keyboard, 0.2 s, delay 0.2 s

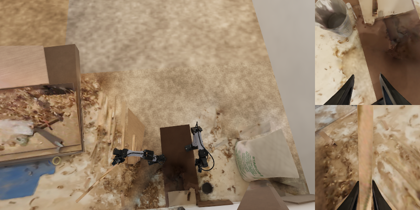R -426 2277 148, -43 74 -52, -76 2 65, 25. L 435 2274 111, -10 87 -48, -98 -1 19, 52. Camera 2440, 0 94 33, 100 0 0

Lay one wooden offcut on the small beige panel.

R> d8 s30 i4 e4 l5 x25
